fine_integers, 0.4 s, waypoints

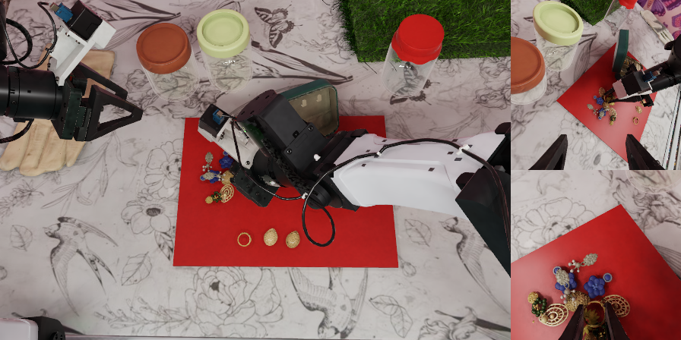R 296 73 28, 33 55 -77, 86 -51 0, 21. L 323 211 173, 24 -75 -62, -74 -55 38, 55. Camera -1 4 720, 39 6 -92, 2 -100 -6
29620,7316,2847,-23244,-13246,-8438,2131,32271,21106,17343,21797,-8675,7212,5515

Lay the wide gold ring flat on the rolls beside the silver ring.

28964,6508,6194,-22850,-13059,-9088,1924,32256,21095,17333,21781,-8732,7306,5582
